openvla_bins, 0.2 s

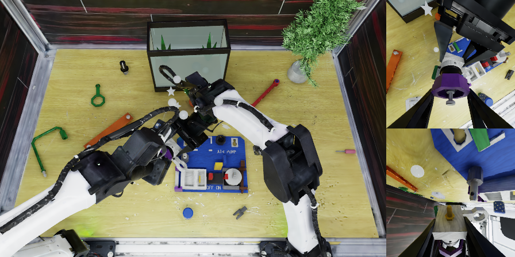R -56 53 798, -62 62 49, 68 73 -6, 48. L -96 85 738, 28 -2 96, 86 44 -24, 56. Camera 857, 1 -42 -91

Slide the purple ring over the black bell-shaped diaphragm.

128 128 128 128 128 128 100 129 127 131 128 128 128 126
